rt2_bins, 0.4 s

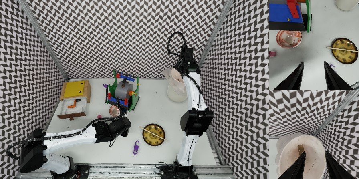R 556 -392 337, 75 -43 -50, -21 -88 43, 50. L 232 6 132, 59 -25 -76, -35 -94 4, 52. Camera -103 -68 887, 63 2 -78, 1 -100 -1

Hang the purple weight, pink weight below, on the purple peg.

0 128 128 128 128 128 128 117 100 109 114 132 137 132 117
